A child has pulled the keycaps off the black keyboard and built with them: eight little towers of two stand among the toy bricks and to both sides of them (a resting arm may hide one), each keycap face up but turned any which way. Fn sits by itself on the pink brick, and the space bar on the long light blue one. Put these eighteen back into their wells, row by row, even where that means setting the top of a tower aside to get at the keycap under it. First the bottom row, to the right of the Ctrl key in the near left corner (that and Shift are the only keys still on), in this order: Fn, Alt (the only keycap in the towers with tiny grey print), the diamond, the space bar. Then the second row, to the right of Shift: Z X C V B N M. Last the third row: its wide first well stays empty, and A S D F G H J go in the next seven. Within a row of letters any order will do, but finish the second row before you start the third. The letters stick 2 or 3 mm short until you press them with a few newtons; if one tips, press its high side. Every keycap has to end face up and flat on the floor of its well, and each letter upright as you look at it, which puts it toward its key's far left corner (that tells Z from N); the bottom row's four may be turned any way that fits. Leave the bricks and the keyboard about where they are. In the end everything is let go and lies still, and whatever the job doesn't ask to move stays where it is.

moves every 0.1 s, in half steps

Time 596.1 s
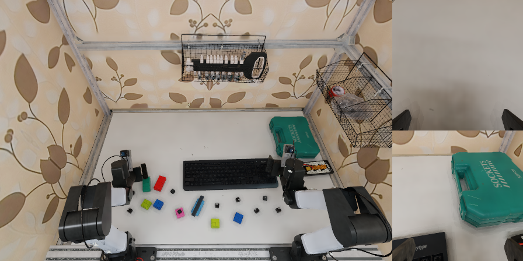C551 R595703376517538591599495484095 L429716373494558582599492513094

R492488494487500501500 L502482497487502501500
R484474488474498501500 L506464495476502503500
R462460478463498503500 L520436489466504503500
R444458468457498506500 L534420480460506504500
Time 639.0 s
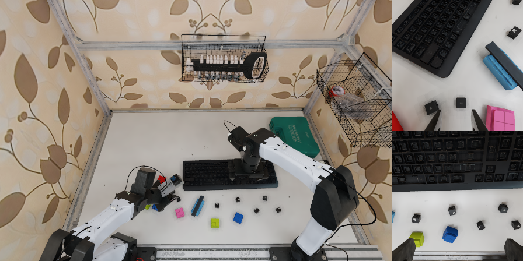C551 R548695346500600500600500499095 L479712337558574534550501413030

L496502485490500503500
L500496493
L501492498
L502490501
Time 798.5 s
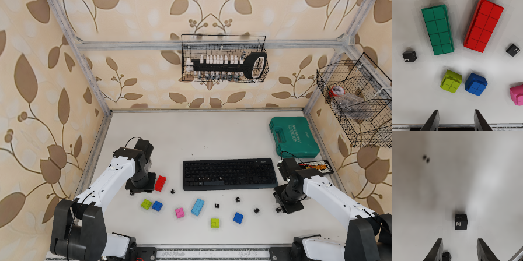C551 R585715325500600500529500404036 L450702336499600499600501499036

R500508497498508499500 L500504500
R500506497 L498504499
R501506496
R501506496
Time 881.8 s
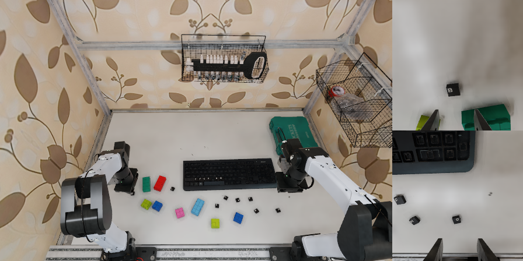C551 R586702336499600500600501498036 L432717345500600498510502600036

L492514494500466500500
L495510494498474499500
L494508491498482499500
L496504492498488499500
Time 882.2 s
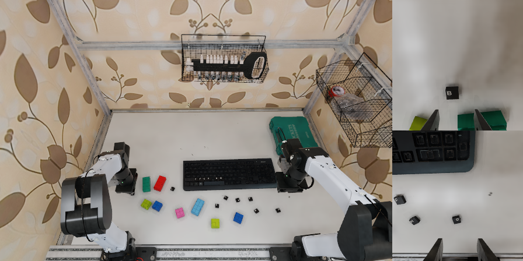C551 R586702336499600500600501498036 L431718345500600499500501600036

L496504492498490499500
L496504492497492498500
L497504490496492499500
L497502490497494500500
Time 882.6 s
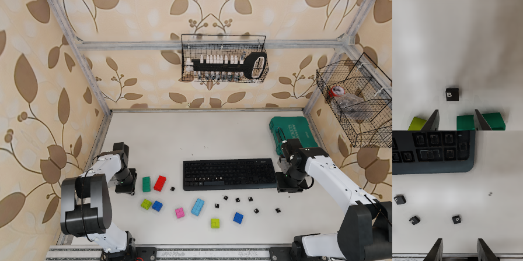C551 R586702336499600500600501498036 L431719345501600499498501600036

L499502492
L500502493
L500498497
hold
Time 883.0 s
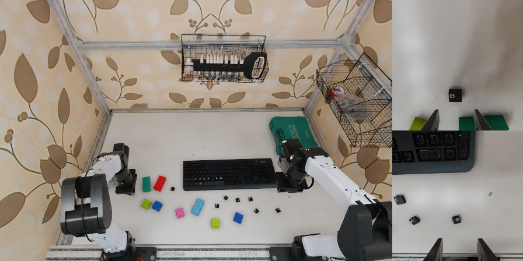C551 R586702336499600500600501498036 L431719344501600498496502600036

hold
L497506498
L497512498
L495518497
L493520503
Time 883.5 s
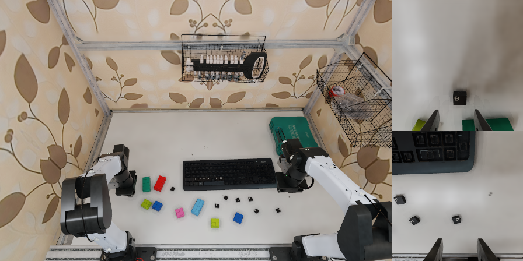C551 R586702336499600500600501498036 L431720343501600497496503600036

L495520507
L496522509
L496520509
L496514509
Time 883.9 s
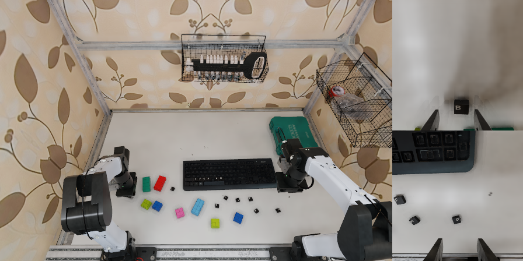C551 R586702336499600500600501498036 L431723342501600497495503600036

L496508509
L496504509
L497504508
L498504506
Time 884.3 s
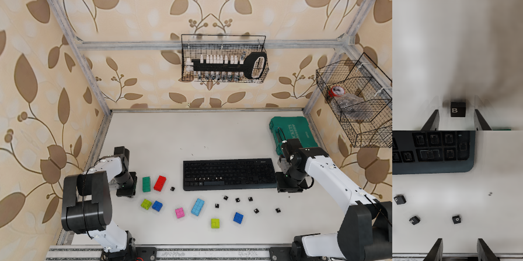C551 R586702336499600500600501498036 L431724343501600498495502600036

L498504503
L499502502
hold
hold
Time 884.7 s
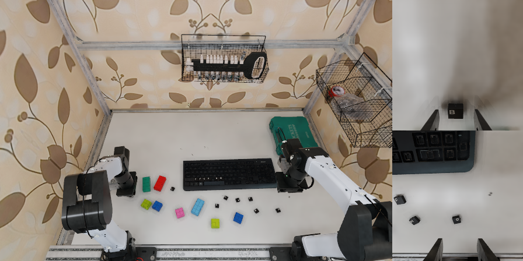C551 R586702336499600500600501498036 L431724344501600499496501600036

hold
L500500497498500499464
L500500497498500499465
L500500497498500499485
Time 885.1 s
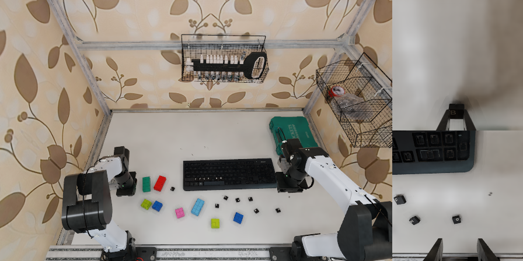C551 R586702336499600500600501498036 L430724344501600498496502600014

L501498498500500500487
L501498498500500500487
L501500498500498500487
L501474498
L501446498
L501448498
L500454507
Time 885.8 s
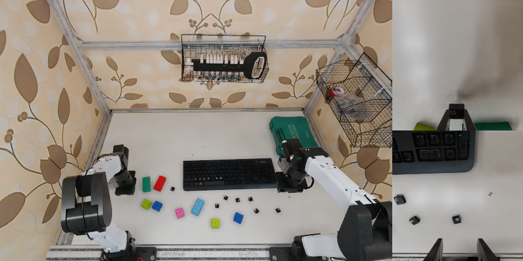C551 R586702336499600500600501498036 L430720343501600497496503600014

L499472504
L500482503
L499482509
L499482512
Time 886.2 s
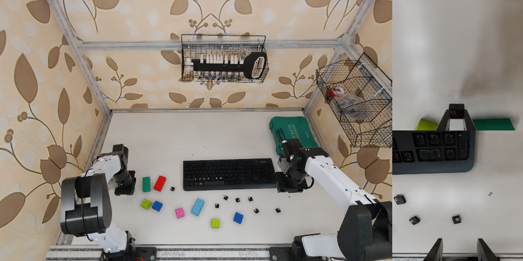C551 R586702336499600500600501498036 L431719342501600496496504600014

L499484512
L499488509
L499494504
hold
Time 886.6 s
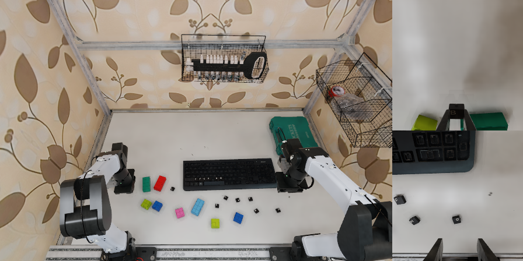C551 R586702336499600500600501498036 L430718344501600498496502600014

hold
hold
L515488503502512501490
L533478506503526502490
L556472511505538503490
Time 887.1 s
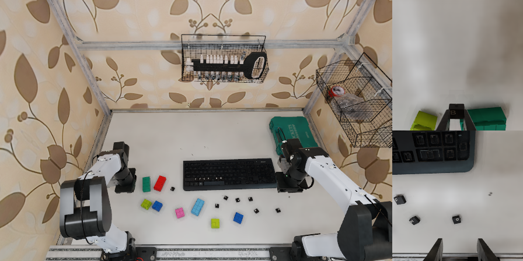C551 R586702336499600500600501498036 L433716344500600499501501600014

L577474513504546505490
L565484509502538504490
L566490508501538506490
L569492507503538507490
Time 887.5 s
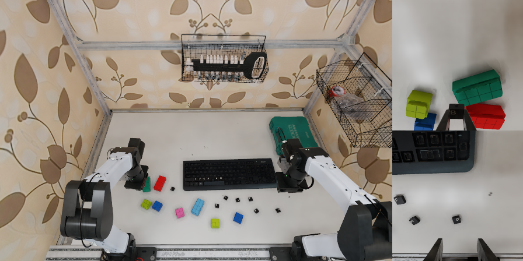C551 R586702336499600500600501498036 L444712346499600502521498598014

L561494507503534507490
L568498511503536507490
L568502511501538508490
L561504511500534510490
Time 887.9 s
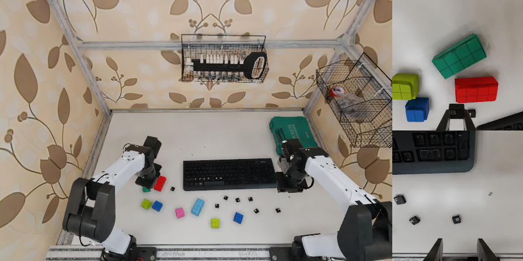C551 R586702336499600500600501498036 L456710348497600506539495592014

L566508510499536509490
L568510511499538512490
L561512511499536512490
L566512510499538512490
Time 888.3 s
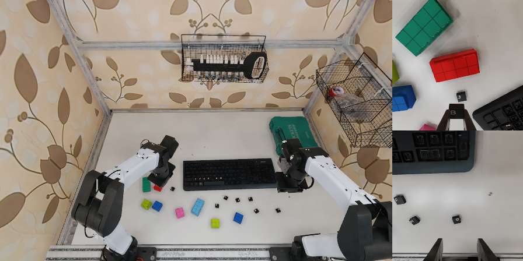C551 R586702336499600500600501498036 L467710350495600508555496584014

L568514511499538512490
L561512511499536512490
L566514510499538512490
L568516511500540514490
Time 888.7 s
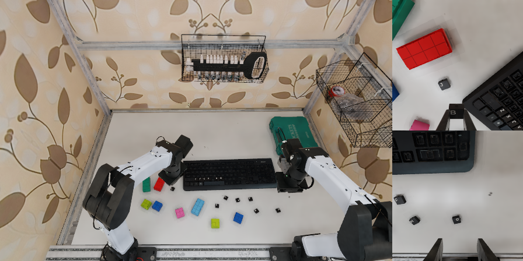C551 R586702336499600500600501498036 L478709352493599511568497573014

L560516508498536513490
L565518509498540513490
L566520508498540516490
L559520507500536514490
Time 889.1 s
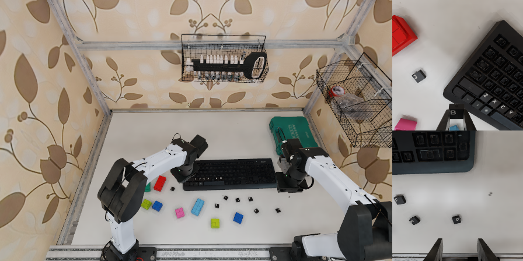C551 R586702336499600500600501498036 L490710355492599513580499560014

L566524508498540516490
L566524508497542518490
L559522510498538516490
L563526508498540516490
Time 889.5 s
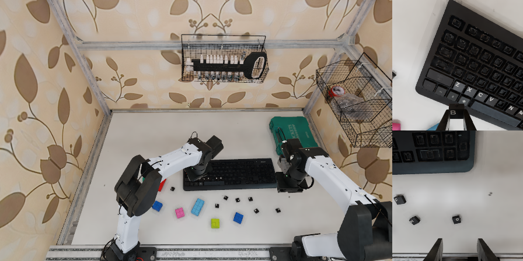C551 R586702336499600500600501498036 L501710357490598516589502545014

L560528506497540518490
L556528508497538518490
L552534503497538518490
L540534499496534519490
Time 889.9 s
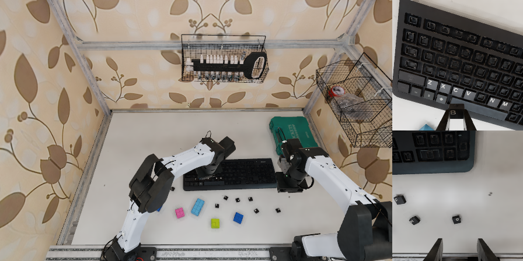C551 R586702336499600500600501498036 L511712359489598518595506530014

L533534502496532517490
L529532501497528515490
L521532498497524515490
L517532497498522513490
